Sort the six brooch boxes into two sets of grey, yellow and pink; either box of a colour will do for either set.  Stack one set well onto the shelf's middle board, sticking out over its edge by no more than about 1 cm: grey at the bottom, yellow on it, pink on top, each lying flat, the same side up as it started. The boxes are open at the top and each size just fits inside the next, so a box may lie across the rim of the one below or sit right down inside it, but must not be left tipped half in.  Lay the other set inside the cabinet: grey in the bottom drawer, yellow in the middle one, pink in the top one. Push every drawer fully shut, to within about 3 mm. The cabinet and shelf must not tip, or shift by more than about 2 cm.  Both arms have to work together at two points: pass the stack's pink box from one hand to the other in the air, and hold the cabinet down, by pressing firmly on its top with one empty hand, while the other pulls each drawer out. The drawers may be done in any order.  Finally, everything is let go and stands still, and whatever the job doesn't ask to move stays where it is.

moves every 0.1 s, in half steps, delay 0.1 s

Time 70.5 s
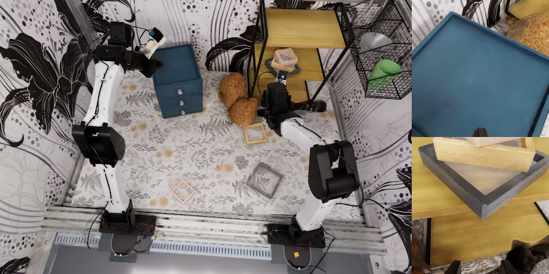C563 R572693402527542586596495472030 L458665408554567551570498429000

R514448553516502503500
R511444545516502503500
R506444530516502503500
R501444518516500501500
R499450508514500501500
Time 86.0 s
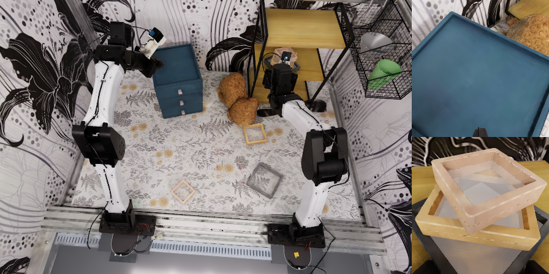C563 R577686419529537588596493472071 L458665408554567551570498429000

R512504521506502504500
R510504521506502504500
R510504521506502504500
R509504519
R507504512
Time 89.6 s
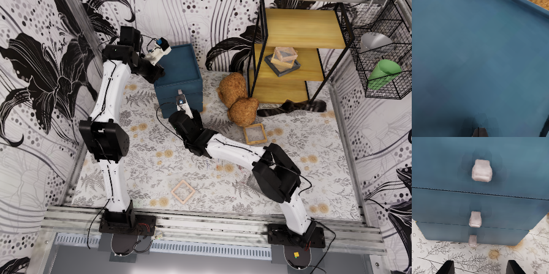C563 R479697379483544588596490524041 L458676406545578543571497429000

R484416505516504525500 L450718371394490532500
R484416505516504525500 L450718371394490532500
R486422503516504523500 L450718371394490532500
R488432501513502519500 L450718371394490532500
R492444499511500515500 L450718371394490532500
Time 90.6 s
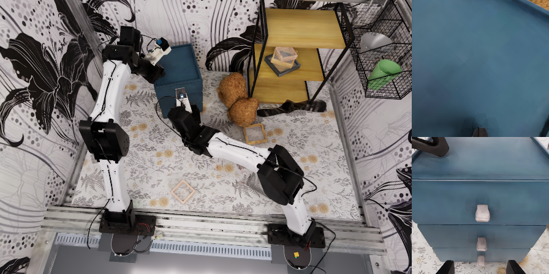C563 R477685380480534592598500522041 L458676406545578543571497429000

R500514500 L450718371394490532500
R500514500 L448718371394490532500
R500514500 L450718371394490532500
R500514500 L450718371394490532500
R500514500 L450718371394490532500
R500512500 L448718371394490532500
R500512500 L448718371394490532500
R500512500 L450718371394490532500
R500510500 L450718371394490532500
R500510500 L450718371394490532500
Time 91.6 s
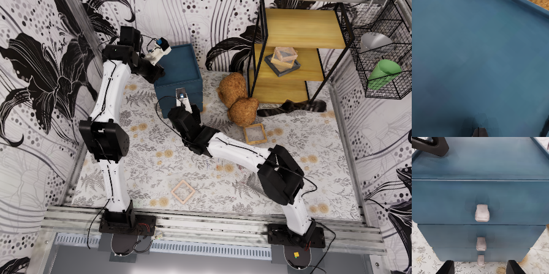C563 R477685380480535592598499522041 L458676406545578543571497429000

R500510500 L450718371394490532500
R496490524525498506506 L450718371394490532500
R491472547549496512506 L450718371394490532500
R489500563538496505505 L448718371394490532500
R491534573520498497500 L448718371394490532500
R491528567508502495500 L450718371394490532500
R484500557506502502500 L450718371394490532500
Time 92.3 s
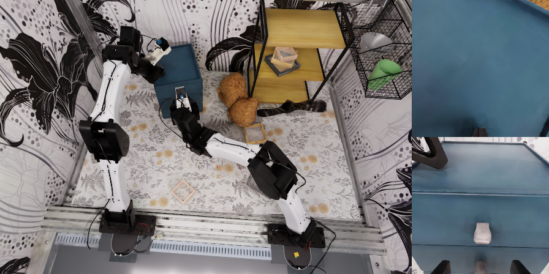C563 R476688388478522595597498523047 L458676406545578543571497429000

R484480533506500506500 L450718371394490532500
R489486515 L448718371394490532500
R494504504 L450718371394490532500
R496512502 L450718371394490532500
R496512502 L450718371394490532500
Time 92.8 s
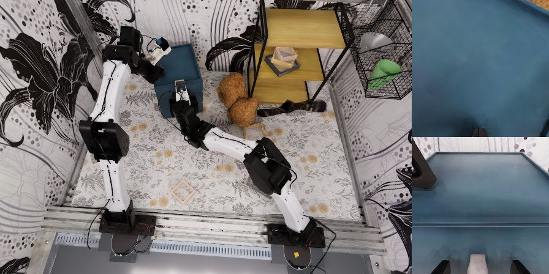C563 R475686394479519596598500521047 L458676406545578543571497429000

R496512502 L448718371394490532500
R496512504 L448718371394490532500
R498508502 L450718371394490532500
L450718371394490532500
R500494502 L450718371394490532500
R500492500 L450718371394490532500
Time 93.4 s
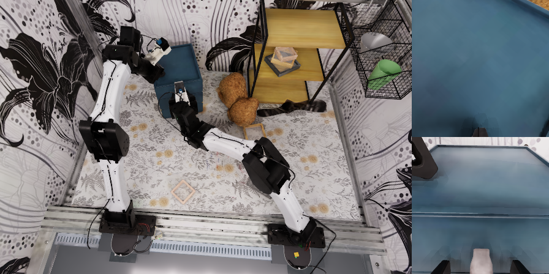C563 R474688394479520596598498522047 L458676406545578543571497429000

R500492500 L450718371394490532500
R500494500 L448718371394490532500
R500494500 L448718371394490532500
R500494500 L448718371394490532500
R500494500 L450718371394490532500
R500494500 L450718371394490532500
R500494500 L450718371394490532500
R500494500 L450718371394490532500
R500496500 L450718371394490532500
L450718371394490532500
L448718371394490532500
L448718371394490532500
R500498500502500500460 L448718371394490532500
R500498500502500500460 L450718371394490532500
R502498500500500500473 L450718371394490532500
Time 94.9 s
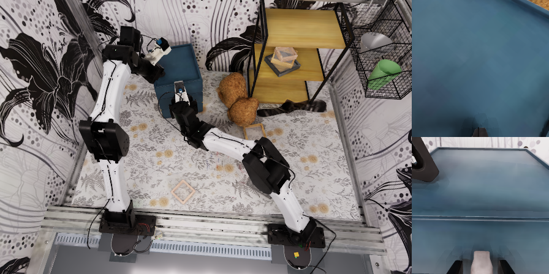C563 R474687394479519596598499522015 L458676406545578543571498429000

R500500500500500500486 L450718371394490532500
R500500500500500500486 L450718371394490532500
R500500500500500500486 L450718371394490532500
R510492473502504504490 L450718371394490532500
R520484446507508508490 L448718371394490532500
R530486416505508508490 L448718371394490532500
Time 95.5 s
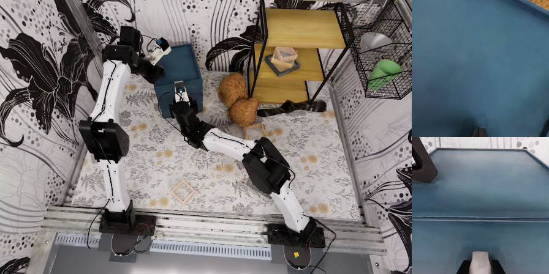C563 R475687392479518596598499522015 L458676406545578543571498429000

R534488395502508506490 L450718371394490532500
R536490391502508504490 L450718371394490532500
R536490393500508504490 L450718371394490532500
R536490393500508504490 L448718371394490532500
R536492391500508504490 L450718371394490532500
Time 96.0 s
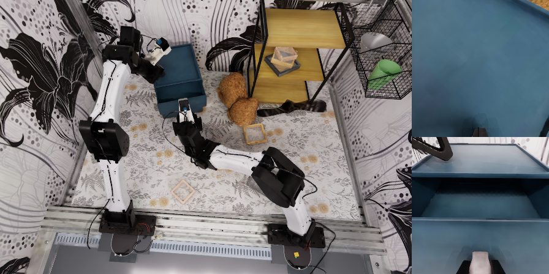C563 R479687374479517596598499522015 L458676406545578543571498429000

R535494397500508502490 L450718371394490532500
R533496405498508500490 L450718371394490532500
R524498420498504498490 L448718371394490532500
R519498428498500496490 L448718371394490532500
R514498451 L450718371394490532500
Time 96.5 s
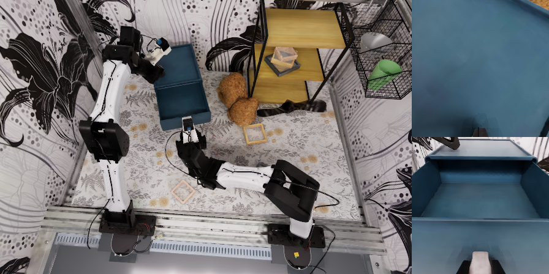C563 R483687356479518596598499521015 L458676406545578543571498429000

R510498467 L450718371394490532500
R507498479 L450718371394490532500
R507498481 L450718371394490532500
R507498481 L450718371394490532500
R507498481 L450718371394490532500
R507498483 L448718371394490532500
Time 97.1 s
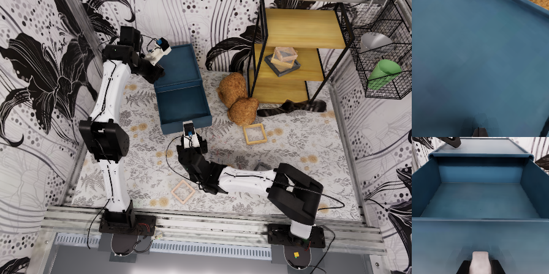C563 R483688353479518596598499521015 L458676406545578543571498429000

R505498490 L448718371394490532500
R504498498 L450718371394490532500
R502498502 L450718371394490532500
L450718371394490532500
L448718371394490532500
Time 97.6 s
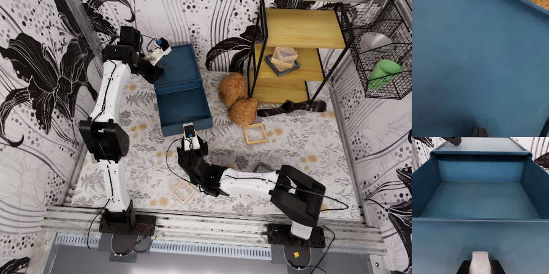C563 R484688352479519596598499521015 L458676406545578543571498429000

L450718371394490532500
L450718371394490532500
L450718371394490532500
L448718371394490532500
L448718371394490532500
L450718371394490532500
L450718371394490532500
L450718371394490532500
R506500500500502498518 L448718371394490532500
R510502497500504498518 L450718371394490532500
R510510471496500498517 L450718371394490532500
R508528449488496499500 L450718371394490532500
R509570399467478486500 L449718373394490532500
R510600365448460478500 L448718371394490532500
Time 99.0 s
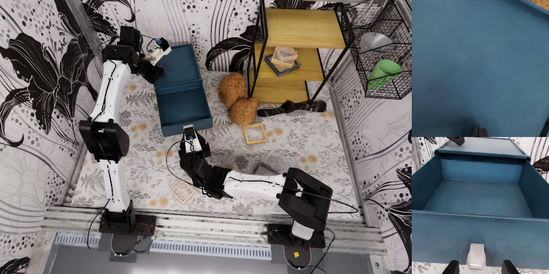C563 R485687345476523594596492527033 L458676406545578543571498429000

R514620343432446473500 L450718371394490532500
R518630336424440470500 L450718371394490532500
R516632342423442468494 L450718371394490532500
R517630346425444467494 L448718371394490532500
R511602381442460476500 L450718371394490532500
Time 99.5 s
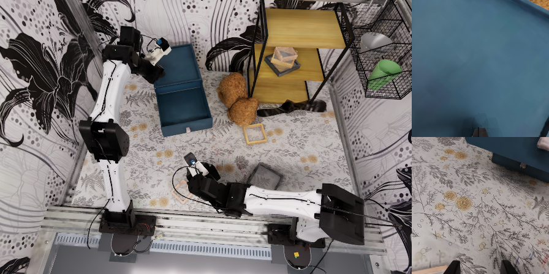C563 R487700319453556568578490562030 L458676406545578543571498429000

R508574415459476485500 L450718371394490532500
R504548452473490494500 L450718371394490532500
R502534474482500499500 L448718371394490532500
R501526486486504501500 L448718371394490532500
R499522490488506501500 L450718371394490532500
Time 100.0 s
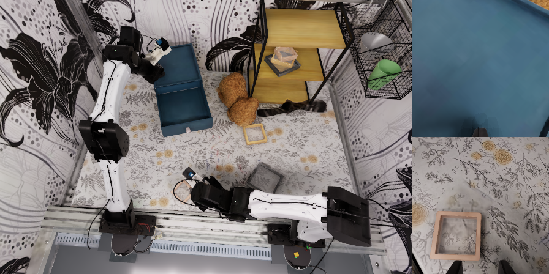C563 R489708307449571548565495576028 L458676406545578543571498429000

R499522492490508501500 L450718371394490532500
R500520494492508501500 L450718371394490532500
R500520496492508501500 L450718371394490532500
R500518498494508500500 L450718371394490532500
R502518500494506500500 L449718373394490532500
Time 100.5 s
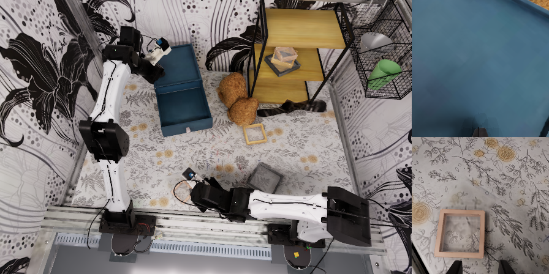C563 R489708306448572547566498575028 L458676406545578543571498429000

R502516500 L448718371394490532500
R500508500 L448718371394490532500
R496500500 L450718371394490532500
R494496502 L450718371394490532500
R494496502 L450718371394490532500
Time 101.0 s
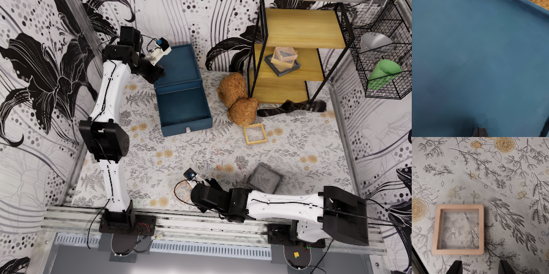C563 R489711305450573547568499574028 L458676406545578543571498429000

R496496500 L450718371394490532500
R498496500 L450718371394490532500
L450718371394490532500
L448718371394490532500
L448718371394490532500
L448718371394490532500
L450718371394490532500
L450718371394490532500
L450718371394490532500
R471506516502496506500 L450718371394490532500
R444514530505492510500 L450718371394490532500
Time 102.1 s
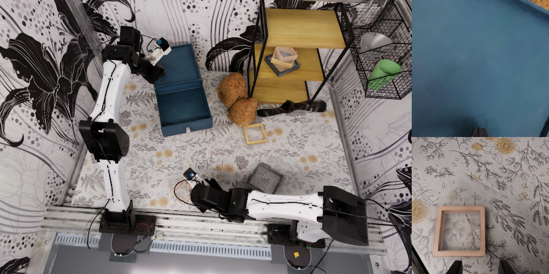C563 R489711305449573546567500574028 L458676406545578543571498429000

R431540547505494510505 L450718371394490532500
R432552557505496508505 L448718371394490532500
R451548548505500508500 L449718373394490532500
R468538532505502508500 L450718371394490532500
R485532515502502504500 L450718371394490532500
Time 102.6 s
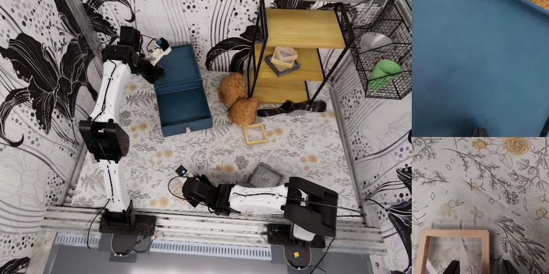C563 R481724313449573546566499575032 L458676406545578543571498429000

R499540508500502500500 L450718371394490532500
R506534506 L450718371394490532500
R508528503 L450718371394490532500
R508516503 L448718371394490532500
R504510504 L448718371394490532500
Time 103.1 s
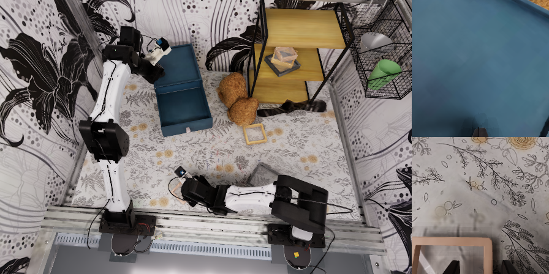C563 R479727313448572546566500575032 L458676406545578543571498429000

R506512504 L448718371394490532500
R508514503 L450718371394490532500
R508512501 L450718371394490532500
R508510501 L450718371394490532500
R504506502 L450718371394490532500
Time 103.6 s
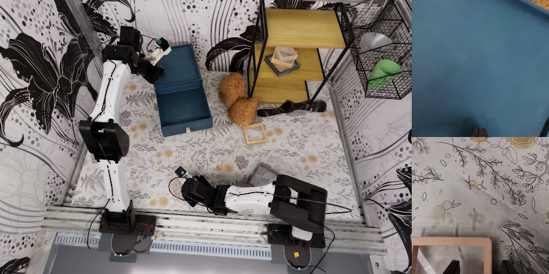C563 R480729313449573546567500575032 L458676406545578543571498429000

L450718371394490532500
L450718371394490532500
L448718371394490532500
L448718371394490532500
L450718371394490532500
R500500500500500500467 L450718371394490532500
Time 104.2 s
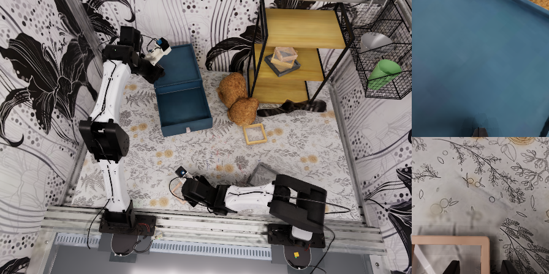C563 R480729313449573546567499574032 L458676406545578543571498429000

R500500500500500500467 L450718371394490532500
R500500500500500500488 L450718371394490532500
R500500500500500500494 L450718371394490532500
R500500500500500500494 L450718371394490532500
R500500500500500500494 L448718371394490532500
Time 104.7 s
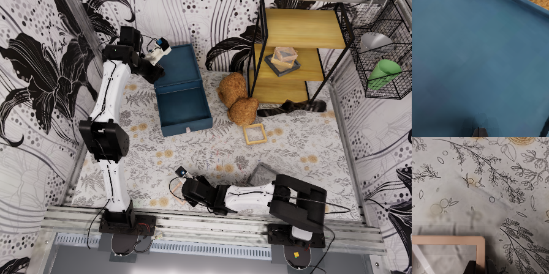C563 R480729313449573546567499574006 L458676406545578543571498429000

R520478495497500488494 L448718371394490532500
R537458489494500478494 L448718371394490532500
R540406501496504478494 L450718371394490532500
R531356514499508484494 L450718371394490532500
R513318543506514496494 L450718371394490532500
R512308559510518501494 L450718371394490532500
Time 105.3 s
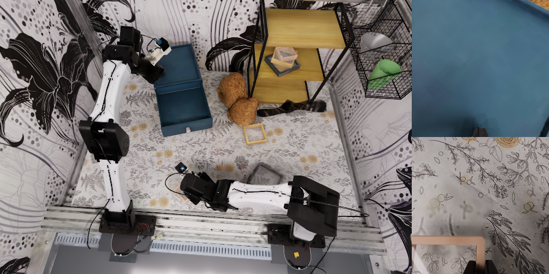C563 R482713315455577546568496573006 L458676406545578543571498429000

R523322568510522499494 L450718371394490532500
R531334568510524495494 L450718371394490532500
R530338576510528497494 L448718371394490532500
R526340584512532499494 L448718371394490532500
R524360605512538501494 L450718371394490532500
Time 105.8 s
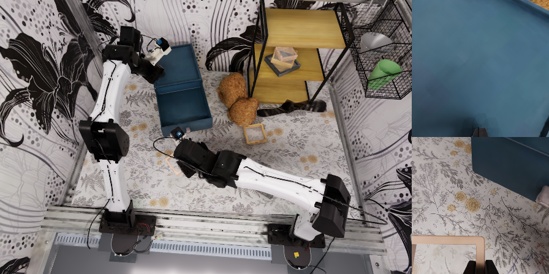C563 R481676332457569559579496562006 L458676406545578543571498429000

R525382616512542501494 L450718371394490532500
R518404639517548509494 L450718371394490532500
R512410656523552518494 L448718371394490532500
R509470654524550520494 L448718371394490532500
R511522646519548519494 L450718371394490532500
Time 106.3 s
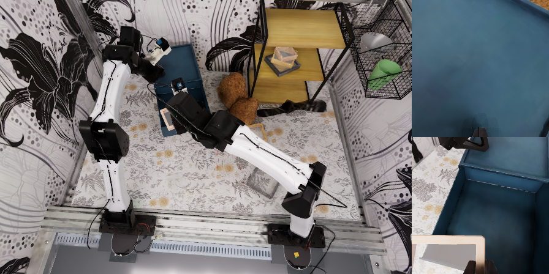C563 R481657362470557576593499537006 L458676406545578543571498429000

R510576602502532506494 L450718371394490532500
R503598570488520499494 L450718371394490532500
R499592538480510495494 L450718371394490532500
R496574522478504498494 L450718371394490532500
R491552515478502502494 L450718371394490532500
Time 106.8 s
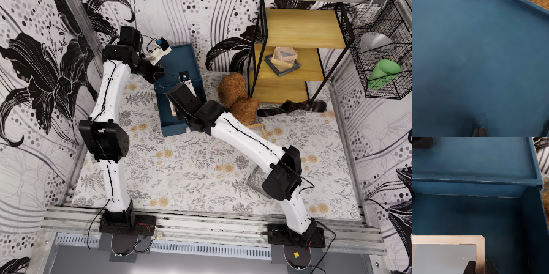C563 R483680378485565575597496523006 L458676406545578543571498429000

R493544515480500501494 L448718371394490532500
R493534513482500501494 L449718373394490532500
R499534512484502501494 L448718371394490532500
R499526512490502501494 L450718371394490532500
R495518514494502502494 L450718371394490532500
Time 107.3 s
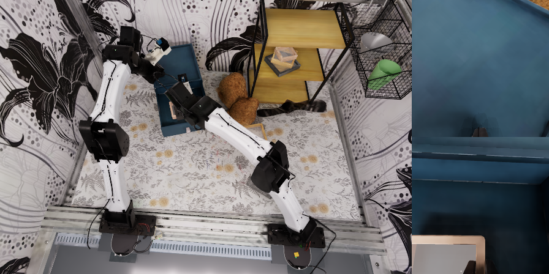C563 R482688381485572568597497524006 L458676406545578543571498429000

R495504510 L450718371394490532500
R494498504 L450718371394490532500
L450718371394490532500
L450718371394490532500
L448718371394490532500
L449718373394490532500
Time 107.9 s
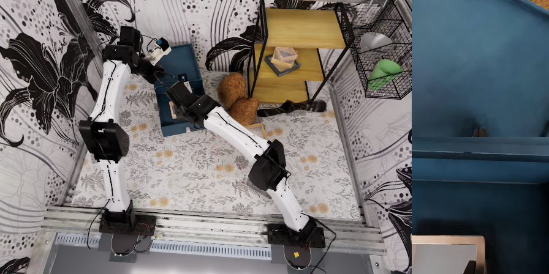C563 R481690382485572568597498524006 L458676406545578543571498429000

L450718371394490532500
L450718371394490532500
L450718371394490532500
L449718373394490532500
L450718371394490532500
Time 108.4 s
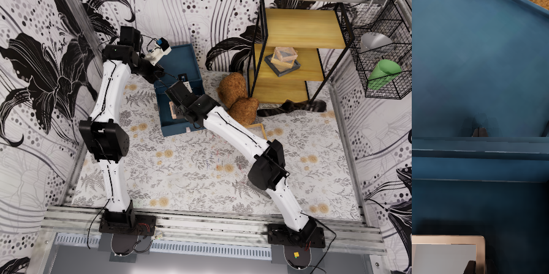C563 R481690382485573567597498523006 L458676406545578543571498429000

L450718371394490532500
L450718371394490532500
L448718371394490532500
R500498502500500500516 L448718371394490532500
R500498502500500500516 L450718371394490532500
R500500500500500500513 L450718371394490532500
R502504498 L450718371394490532500
R502506498 L448718371394490532500
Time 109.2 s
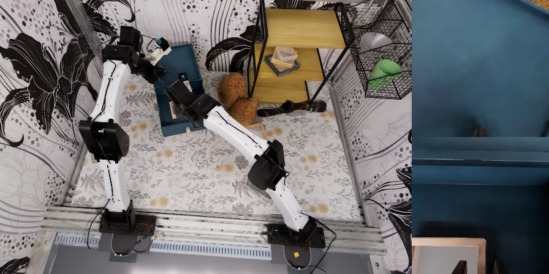C563 R481689383485572567597499523021 L458676406545578543571498429000

R502506498 L450718371394490532500
R504472500508502499505 L450718371394490532500
R504440502518504501505 L450718371394490532500
R508396493533504506500 L448718371394490532500
R509356485545506511500 L448718371394490532500
R515328457551506518500 L450718371394490532500
R520304438556508526500 L450718371394490532500
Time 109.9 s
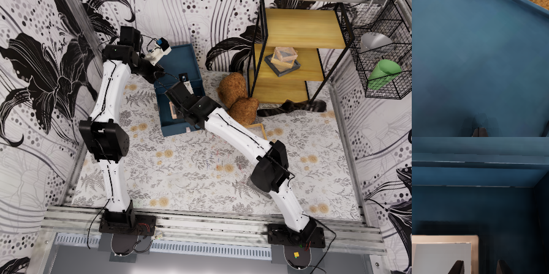C563 R483683380487566574598496521025 L458676406545578543571498429000

R539340401548508527500 L450718371394490532500
R555384378540510525500 L448718371394490532500
R560432365542508523493 L450718371394490532500
R553454370548506525493 L450718371394490532500
R534478419554504522493 L450718371394490532500
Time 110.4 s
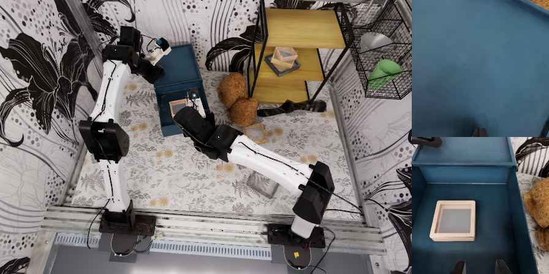C563 R491671357482550585598499522021 L458676406545578543571498429000

R520486466556506522500 L448718371394490532500
R508494499558506526495 L448718371394490532500
R506500506558506528500 L448718371394490532500
R496500522546500523500 L450718371394490532500
R481502538531496514500 L450718371394490532500
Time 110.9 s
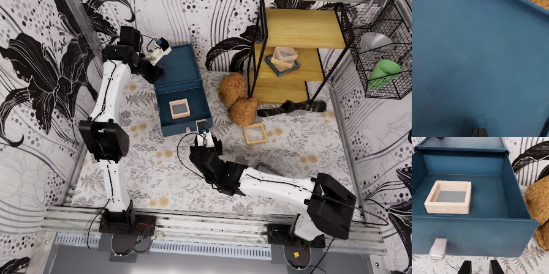C563 R495684348478525594597498523014 L458676406545578543571498429000

R478498554519496507500 L450718371394490532500
R484498559508496501500 L450718371394490532500
R480490576504494500500 L450718371394490532500
R469478591504492502500 L450718371394490532500
R464476603504494502500 L448718371394490532500
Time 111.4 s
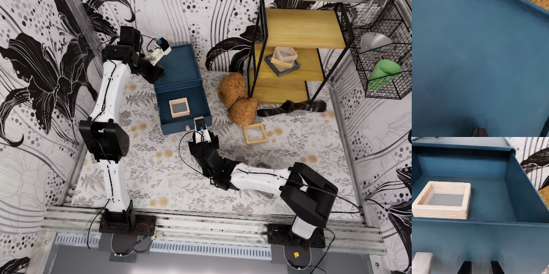C563 R492688361478522595597496524014 L458676406545578543571498429000

R466484609502494500500 L448718371394490532500
R468486609 L450718371394490532500
R470488607 L450718371394490532500
R473488596502496500500 L450718371394490532500
R474488588 L448718371394490532500
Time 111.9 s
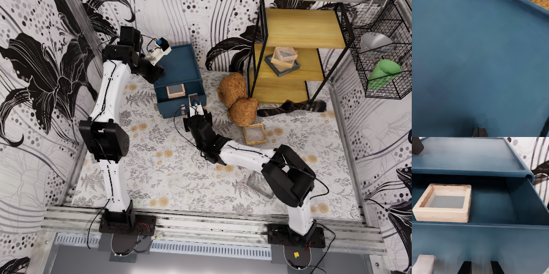C563 R486688384478522595597498523013 L458676406545578543571498429000

R481488568504498500500 L450718371394490532500
R486486555 L450718371394490532500
R489482545504500500500 L450718371394490532500
R491478545506502502500 L448718371394490532500
R494478533506502502500 L450718371394490532500
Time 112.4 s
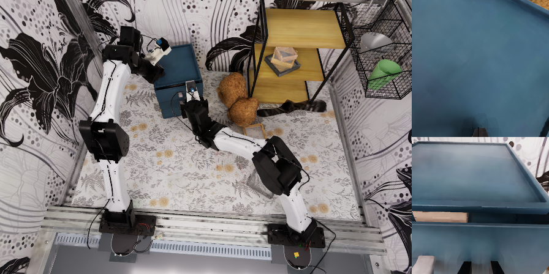C563 R484688395479521595598498522013 L458676406545578543571498429000

R497482518 L450718371394490532500
R499484508 L450718371394490532500
R498484506 L448718371394490532500
R498484506 L448718371394490532500
R498484506 L450718371394490532500
R498486506 L450718371394490532500
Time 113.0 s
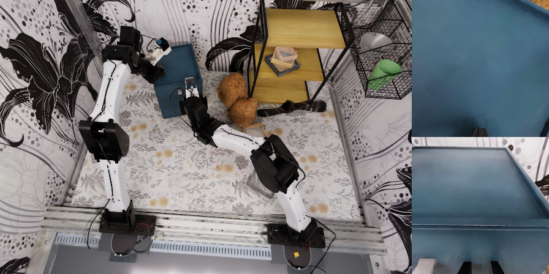C563 R483687398479521596598498521013 L458676406545578543571498429000

R500488506 L450718371394490532500
R500488504 L448718371394490532500
R510476477509502507513 L450718371394490532500
R520466448513506515513 L450718371394490532500
R509504427513506513522 L450718371394490532500
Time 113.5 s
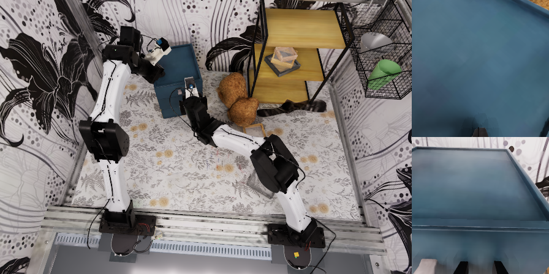C563 R484688397479520596598498522022 L458676406545578543571498429000

R492526416511506513515 L448718371394490532500
R457550435509500511514 L448718371394490532500
R443580460504498506507 L450718371394490532500
R454584505498498500505 L450718371394490532500
R469580536491498493500 L450718371394490532500
